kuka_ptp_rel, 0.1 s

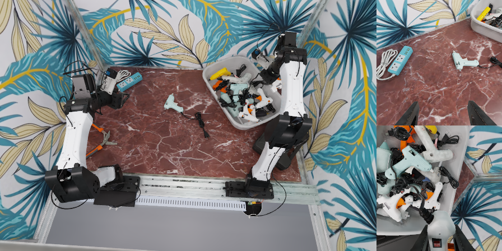R joints -6 108 123 -74 1 -53, 447 -354 285, 49 -6 -87, 63 -67 40, 29. L joints 11 64 62 -40 29 23, 326 282 273, 73 -36 -59, -44 -90 1, 57. Camera -188 -31 951, 48 2 -88, 5 -100 0

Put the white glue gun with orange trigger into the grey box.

R: PTP_REL {A1 0.10, A2 2.39, A3 -0.95, A4 -0.66, A5 0.12, A6 0.41}
R: GRIP(0.0)
L: GRIP(57.8)
